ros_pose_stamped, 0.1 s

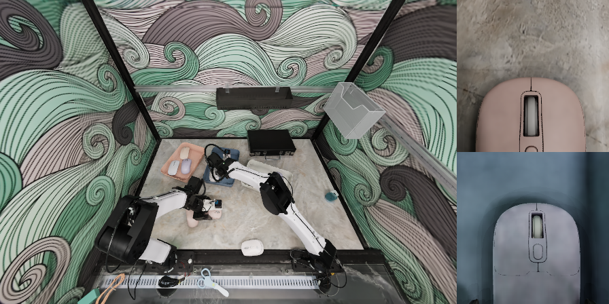R 450 67 37, 60 -12 -79, -16 -99 2, 66. L 200 150 19, -1 -50 -87, -100 2 0, 58. Camera -60 56 796, 65 0 -76, 0 -100 0
right_pose: {position: {x: 0.4499, y: 0.0668, z: 0.0372}, orientation: {x: 0.943, y: -0.073, z: 0.323, w: 0.037}}
right_gripper: {position: 0.0657}
left_pose: {position: {x: 0.1999, y: 0.1502, z: 0.0191}, orientation: {x: 0.675, y: -0.692, z: 0.178, w: 0.184}}
left_gripper: {position: 0.0579}

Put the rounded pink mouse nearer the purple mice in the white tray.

right_pose: {position: {x: 0.4495, y: 0.0669, z: 0.0889}, orientation: {x: 0.942, y: -0.071, z: 0.326, w: 0.029}}
right_gripper: {position: 0.0648}
left_pose: {position: {x: 0.1999, y: 0.1502, z: 0.0191}, orientation: {x: 0.675, y: -0.692, z: 0.179, w: 0.185}}
left_gripper: {position: 0.0526}
